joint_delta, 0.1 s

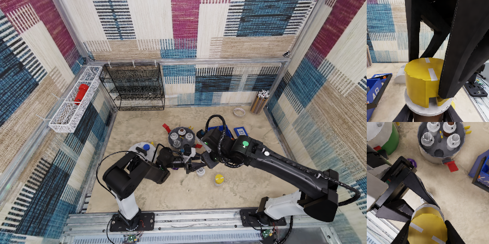R joints 56 80 80 -61 9 16, 215 -44 226, 39 31 -87, 60 -80 -1, 42. L joints -39 101 30 76 52 -3, 218 -39 175, -2 -100 5, -100 2 0, 36. Camera -113 60 882, 63 -1 -78, -3 -100 -1

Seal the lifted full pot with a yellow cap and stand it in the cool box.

R500499499506504504485 L499497500497494506497
